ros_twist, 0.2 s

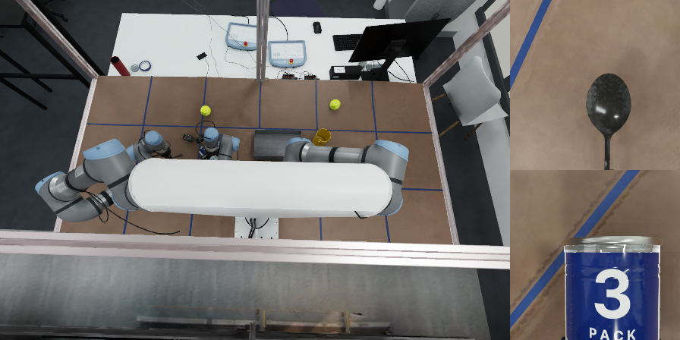R 363 297 35, -11 13 -98, 65 -74 -17, 73. L 353 552 63, -1 2 -100, 92 39 0, 6. Camera -176 5 1581, 29 1 -96, 2 -100 0

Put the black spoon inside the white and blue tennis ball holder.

right_twist: {linear: {x: 0.015, y: -0.007, z: 0.175}, angular: {x: 0.05, y: -0.10, z: 0.08}}
right_gripper: {position: 0.032}
left_twist: {linear: {x: 0.165, y: -0.091, z: 0.193}, angular: {x: 0.23, y: 0.23, z: -1.03}}
left_gripper: {position: 0.000}
